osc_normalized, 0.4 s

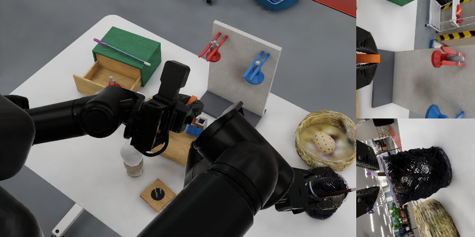R 571 -367 122, 72 -60 -34, 69 65 32, 29. L 566 27 141, 80 10 -59, 12 -99 -1, 14. Camera 18 -325 967, 47 34 -81, 59 -81 0

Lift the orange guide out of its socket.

[-0.207, 0.163, 0.238, 0.009, 0.011, -0.001, 0.03, -0.023, 0.000, 0.136, 0.011, 0.021, -0.071, 1.00]
